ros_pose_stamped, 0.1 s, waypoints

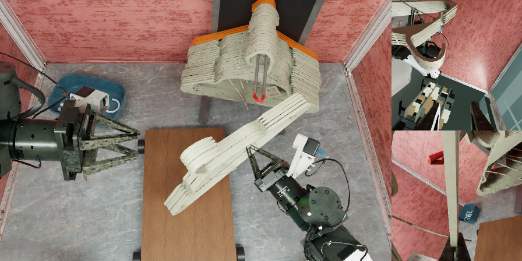R 273 -123 295, 82 57 2, 34 -45 -82, 5. L 190 99 511, 2 -99 -17, 35 -15 92, 39. Camera 10 7 913, 45 -1 -89, -1 -100 1
right_pose: {position: {x: 0.2732, y: -0.1231, z: 0.2950}, orientation: {x: -0.687, y: 0.126, z: -0.504, w: 0.507}}
right_gripper: {position: 0.0055}
left_pose: {position: {x: 0.1896, y: 0.0985, z: 0.5112}, orientation: {x: 0.751, y: 0.145, z: -0.108, w: 0.635}}
left_gripper: {position: 0.0392}

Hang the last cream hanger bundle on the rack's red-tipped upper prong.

right_pose: {position: {x: 0.3048, y: -0.1206, z: 0.2533}, orientation: {x: -0.587, y: 0.358, z: -0.525, w: 0.502}}
right_gripper: {position: 0.0000}
left_pose: {position: {x: 0.1974, y: 0.1165, z: 0.4939}, orientation: {x: 0.738, y: 0.246, z: -0.104, w: 0.619}}
left_gripper: {position: 0.0400}
